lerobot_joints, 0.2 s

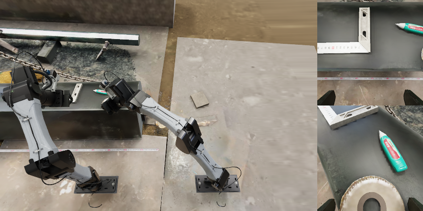R joints 54 135 135 -40 -8 5, 358 224 321, 34 69 -63, 82 -55 -15, 92. L joints 25 90 113 -88 12 22, 307 405 424, 46 -1 -89, 0 -100 1, 88. Camera -114 -36 1091, 50 2 -87, 0 -100 -3
{"right_j1.pos": 53.6, "right_j2.pos": 134.8, "right_j3.pos": 135.1, "right_j4.pos": -40.2, "right_j5.pos": -7.8, "right_j6.pos": 5.0, "right_grip.pos": 99, "left_j1.pos": 24.9, "left_j2.pos": 89.5, "left_j3.pos": 112.8, "left_j4.pos": -87.9, "left_j5.pos": 11.5, "left_j6.pos": 22.2, "left_grip.pos": 95}

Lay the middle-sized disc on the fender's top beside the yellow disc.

{"right_j1.pos": 53.4, "right_j2.pos": 125.0, "right_j3.pos": 130.8, "right_j4.pos": -40.0, "right_j5.pos": -8.3, "right_j6.pos": 4.5, "right_grip.pos": 100, "left_j1.pos": 24.9, "left_j2.pos": 89.5, "left_j3.pos": 112.8, "left_j4.pos": -87.9, "left_j5.pos": 11.5, "left_j6.pos": 22.2, "left_grip.pos": 96}
